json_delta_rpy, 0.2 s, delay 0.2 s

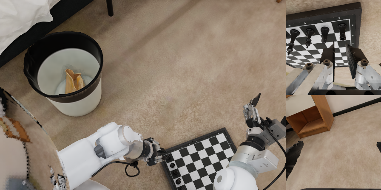R 669 -69 315, 96 23 -16, 16 -92 -37, 101. L 395 82 65, 48 -35 -81, 58 81 -1, 17. Camera 122 -76 1142, 32 32 -89, 71 -70 0

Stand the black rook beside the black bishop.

{"left": {"position": {"x": -2.6, "y": 2.2, "z": 23.6}, "rotation": {"roll": -1.4, "pitch": -1.6, "yaw": -0.1}, "grip": 0.38}}
